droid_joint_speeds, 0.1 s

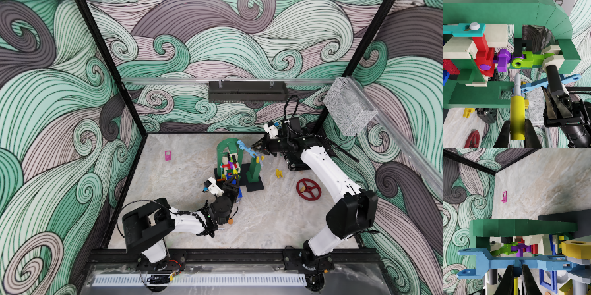R joints 15 95 90 -41 -38 36, 393 -89 272, 37 74 -56, 11 -63 -76, 10. L joints -64 93 33 59 -44 -91, 281 -5 200, 94 -34 0, 0 0 100, 15. Camera -126 57 887, 64 0 -76, 0 -100 0

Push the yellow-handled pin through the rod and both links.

[-0.05, -0.01, -0.10, 0.05, -0.03, -0.05, 1.00, 0.00, 0.00, 0.00, 0.00, 0.00, 0.00, 1.00]
